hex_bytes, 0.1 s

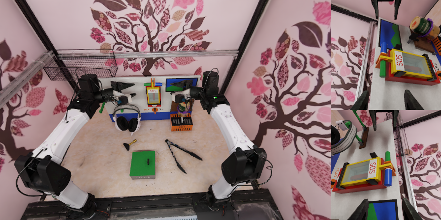R 43 423 511, -89 17 42, -1 -93 35, 45. L -158 426 503, 85 17 50, 2 94 -35, 46. Camera 817, 1 75 66, 100 -1 0

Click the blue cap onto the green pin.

80B8027DE7EB8017ED8118098087DE800800800769
